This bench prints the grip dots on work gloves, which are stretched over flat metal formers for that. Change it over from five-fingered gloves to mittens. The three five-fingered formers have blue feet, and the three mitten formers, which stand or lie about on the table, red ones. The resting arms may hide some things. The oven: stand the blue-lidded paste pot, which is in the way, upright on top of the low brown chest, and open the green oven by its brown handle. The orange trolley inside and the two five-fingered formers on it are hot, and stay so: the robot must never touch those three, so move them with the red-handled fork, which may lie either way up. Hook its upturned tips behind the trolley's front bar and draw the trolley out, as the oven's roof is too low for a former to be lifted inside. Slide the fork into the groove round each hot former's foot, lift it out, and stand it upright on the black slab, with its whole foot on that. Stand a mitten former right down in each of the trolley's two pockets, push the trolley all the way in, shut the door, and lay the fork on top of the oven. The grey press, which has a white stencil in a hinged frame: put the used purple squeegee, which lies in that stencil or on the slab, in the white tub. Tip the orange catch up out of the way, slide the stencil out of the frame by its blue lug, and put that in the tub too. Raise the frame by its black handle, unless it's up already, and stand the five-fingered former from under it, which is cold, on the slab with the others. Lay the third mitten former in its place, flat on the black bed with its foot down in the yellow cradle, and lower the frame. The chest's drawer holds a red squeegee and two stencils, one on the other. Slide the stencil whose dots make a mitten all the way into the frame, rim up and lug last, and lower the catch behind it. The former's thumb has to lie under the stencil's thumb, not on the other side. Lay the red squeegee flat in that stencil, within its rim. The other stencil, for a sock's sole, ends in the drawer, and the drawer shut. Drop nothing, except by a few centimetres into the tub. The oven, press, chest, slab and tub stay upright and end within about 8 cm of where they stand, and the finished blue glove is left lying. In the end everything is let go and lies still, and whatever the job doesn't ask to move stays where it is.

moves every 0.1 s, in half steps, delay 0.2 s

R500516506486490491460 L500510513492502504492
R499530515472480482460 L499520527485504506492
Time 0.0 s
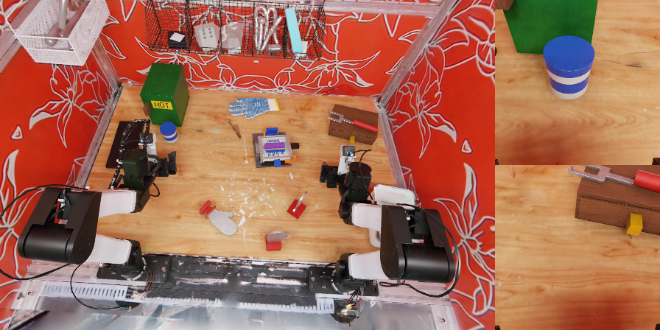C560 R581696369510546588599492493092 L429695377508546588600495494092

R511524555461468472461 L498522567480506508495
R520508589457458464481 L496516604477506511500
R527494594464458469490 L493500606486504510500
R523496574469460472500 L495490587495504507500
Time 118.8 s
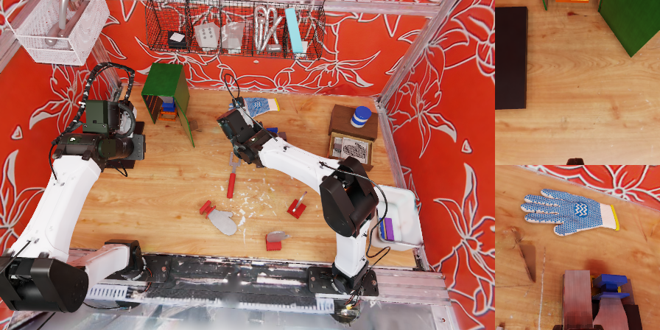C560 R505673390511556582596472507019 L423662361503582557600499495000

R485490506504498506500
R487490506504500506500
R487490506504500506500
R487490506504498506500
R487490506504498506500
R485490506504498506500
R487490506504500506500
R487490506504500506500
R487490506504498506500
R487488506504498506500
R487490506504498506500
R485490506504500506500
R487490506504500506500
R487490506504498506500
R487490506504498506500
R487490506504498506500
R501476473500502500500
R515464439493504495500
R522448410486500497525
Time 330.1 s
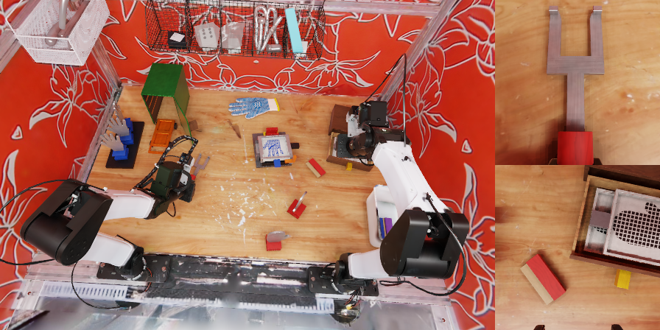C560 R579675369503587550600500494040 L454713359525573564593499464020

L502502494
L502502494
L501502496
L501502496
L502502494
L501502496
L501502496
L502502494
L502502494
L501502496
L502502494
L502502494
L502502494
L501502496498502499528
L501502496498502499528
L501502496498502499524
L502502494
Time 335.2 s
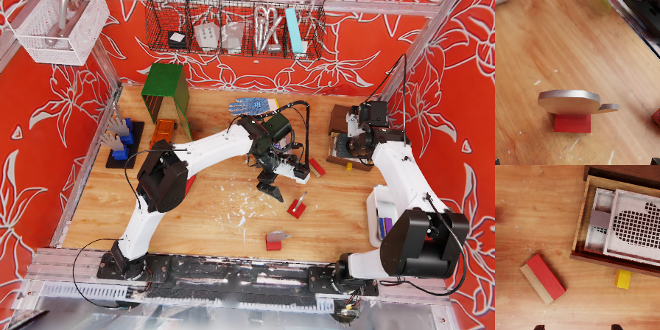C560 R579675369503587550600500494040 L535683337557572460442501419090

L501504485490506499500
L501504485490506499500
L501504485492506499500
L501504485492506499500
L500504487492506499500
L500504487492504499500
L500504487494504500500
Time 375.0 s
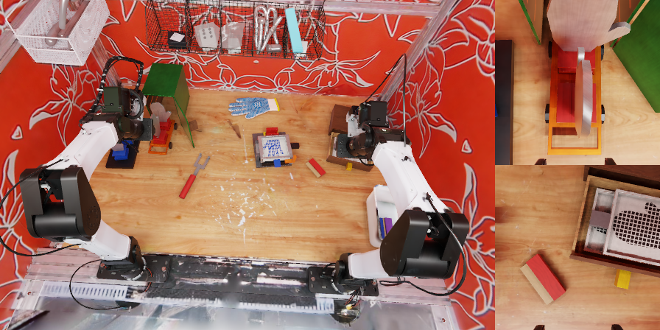C560 R579675369504587550600500494040 L421678388508582557600494494038

L572524434528520503500
L578536434528520503500
L576532439531518502500
L576526446534516499500
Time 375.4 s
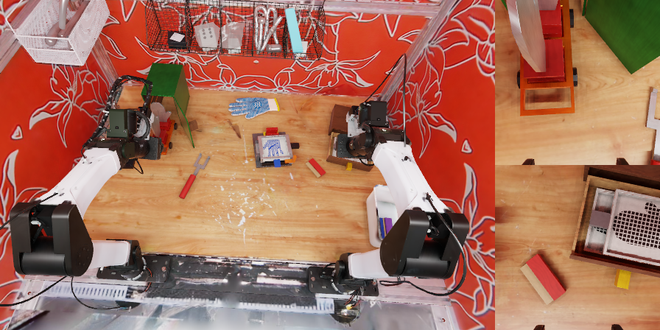C560 R579675369504587550600500494040 L428682375512580559599495486049

L575526448533514497500
L568520458529512495500
L560512468527510495500
L548494489523508493500
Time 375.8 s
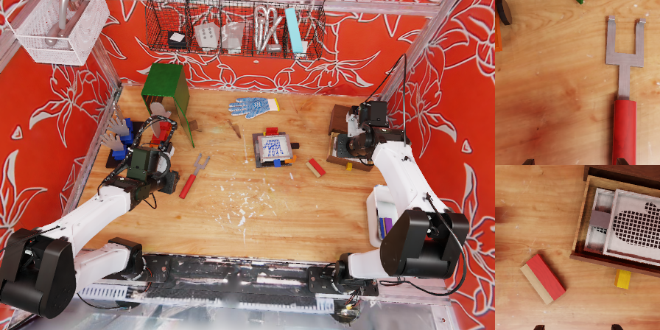C560 R579675369504587550600500494040 L440698356518580558596498473049

L540482501522508493500
L529468521520504492500
L521462526520502492500
L517460531520500492500
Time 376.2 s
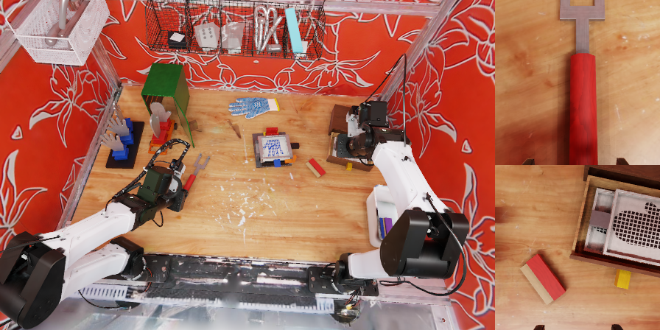C560 R579675369504587550600500494040 L447706346522580556593500464049

L515462529520500492500
L515462529518500491500
L515462529518500491500
L514462526518500491500
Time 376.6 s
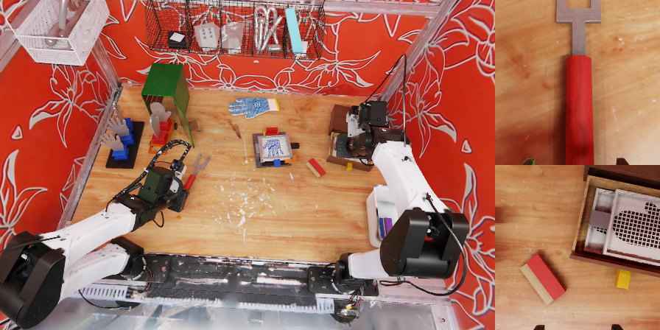C560 R579675369504587550600500494040 L448706346522579557593500464049

L514462528518500491500
L514462526518500491500
L514464526518500491500
L514464526517500493500
L514464526517500493500
L515464529517500493500
L515464529518500491500
L500500500500500500500
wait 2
L505486510505500498500
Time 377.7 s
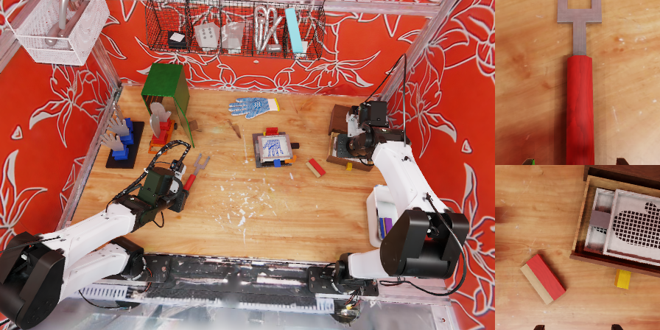C560 R579675369504587550600500494040 L447707345521579557593500464049

L509480518508500494500
L509480518510500495500
L511480518510500495500
L509484511508500496500
L502494505503500499500
L500500500500500500500
hold
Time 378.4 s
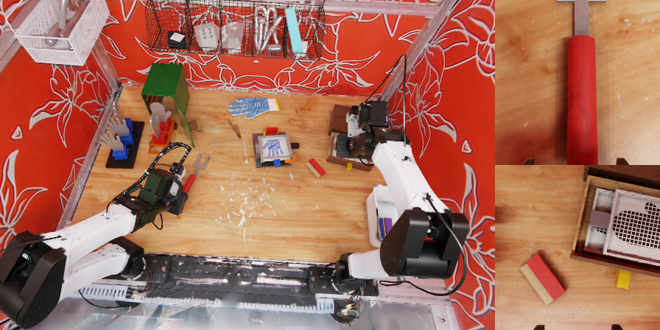C560 R579675369504587550600500494040 L447708344520581555593501464049

L502496505
L505490510
L507488511505500498500
L506486513505500498500
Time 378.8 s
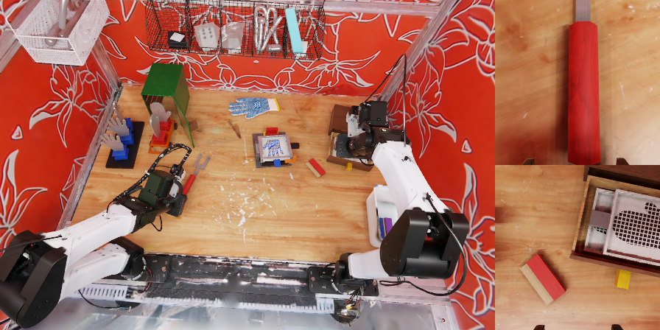C560 R579675369504587550600500494040 L446710343519583553593501464049

L506486513508500496500
L508486513508500496500
L508484513508500496500
L507484515508500496500
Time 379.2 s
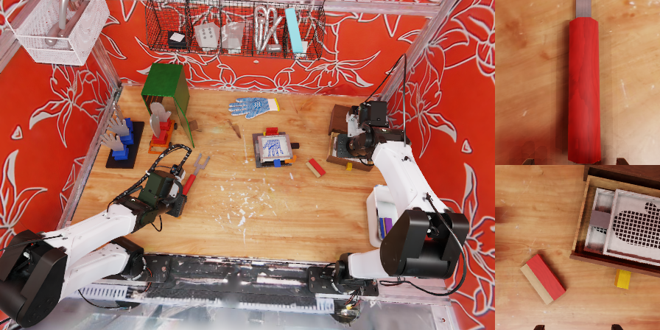C560 R579675369504587550600500494040 L446710342519583552593501464049

L507484515508500496500
L507484515508502496500
L507484515508502496500
L510484514508502496500
L510484514508502496500
L530460553525504488500
L548436593541504478500
L558430609548504476500
L562424615551506475500
L556438608543506479500
L549454602538504481500
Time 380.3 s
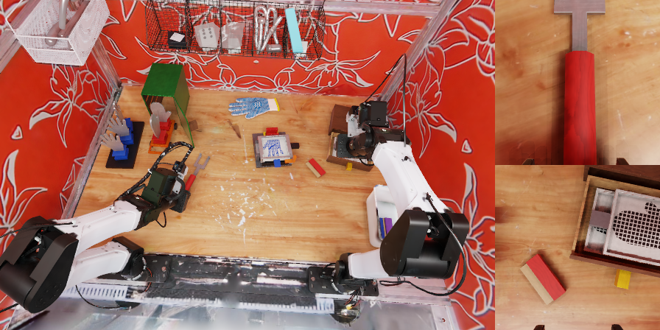C560 R579675369504587550600500494040 L449710348522579558593500464049

L536476578525504488500
L528492560517504493500
L523478550515504493500
L520472541515504493500
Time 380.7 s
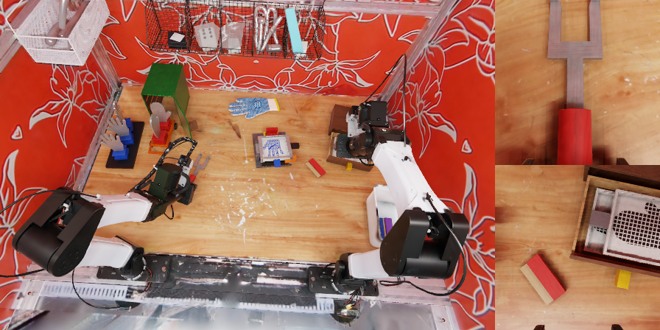C560 R579675369504587550600500494040 L452712356524575562593500464049

L509484518508502496500
L501496504503500499500
L501496504
L502496505
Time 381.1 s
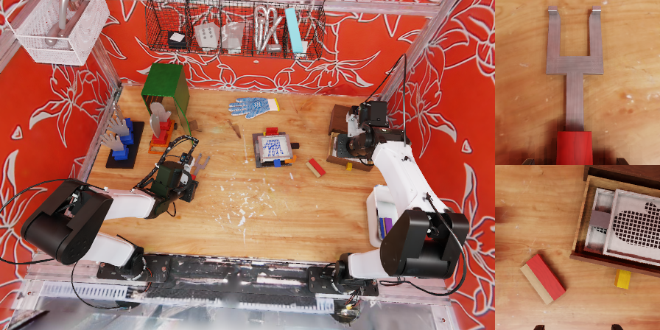C560 R579675369504587550600500494040 L454713359525573563593500464049

L502496505
L502496505
L502496505
L502496505
L502496505
L502496505
L502496505
L502496505
L501496504
L501496503
L501496503
L501496503502500501460
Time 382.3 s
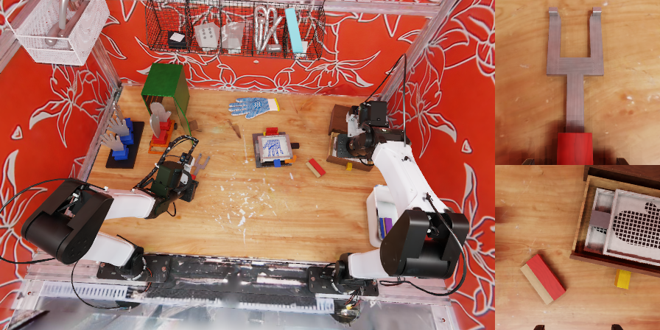C560 R579675369504587550600500494040 L454713359525573564593500464049

L501496503502500501460
L501496503500500500469
L501496503500500500481
L501496503500500500480
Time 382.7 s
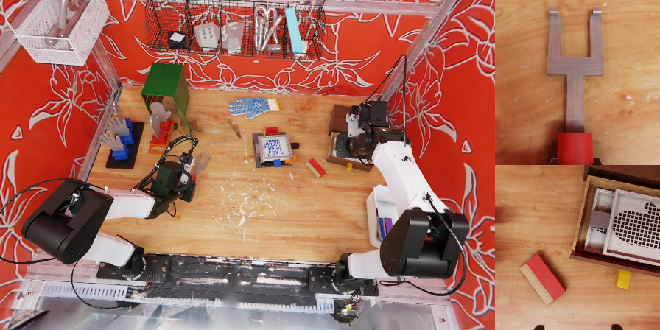C560 R579675369504587550600500494040 L454713359525573564593499464020

L501496503500500500480
L498488499497500501490
L496480494497500503490
L489456483492502506490
L484436478489504507490
L447408482495498502490
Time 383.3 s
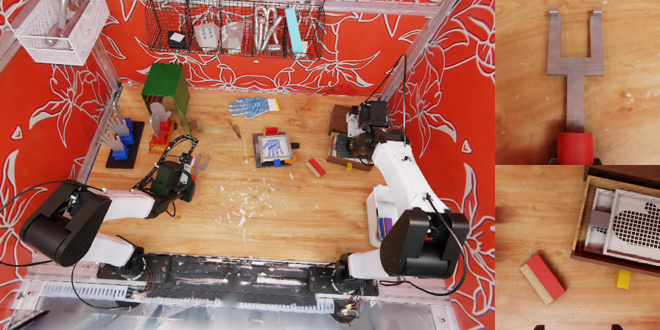C560 R579675369504587550600500494040 L453712358525574562593500464020

L414394485501492498490
L378412481509480499490
L367438473513476500490
L398474475515482501490
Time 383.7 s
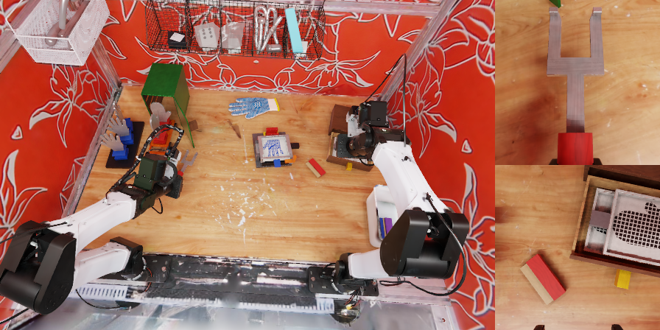C560 R579675369504587550600500494040 L445701356522575562595499468020

L431502480515488501490
L457516485513496500490
L461510495516496501490
L466498518520494503490
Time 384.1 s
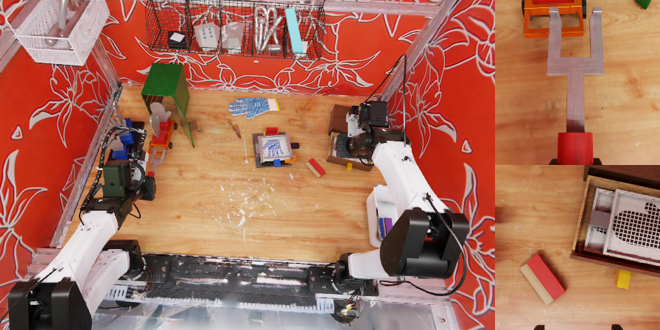C560 R579675369504587550600500494040 L423698351509573568599500487020

L481496536520494503490
L498490542518500502490
L505490542516502501490
L504474544518502502490
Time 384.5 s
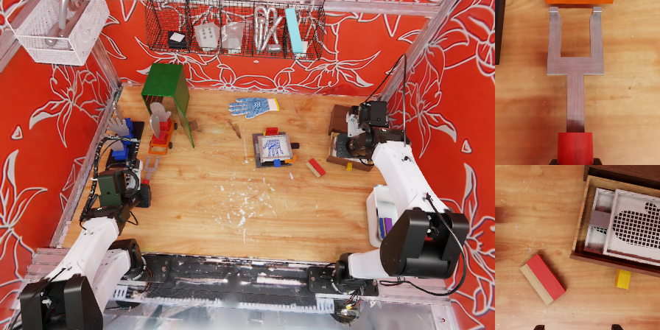C560 R579675369504587550600500494040 L418704349505573568600500493020

L505460548520502503490
L502458543520502503490
L501454540520500503490
L499466527515500501490
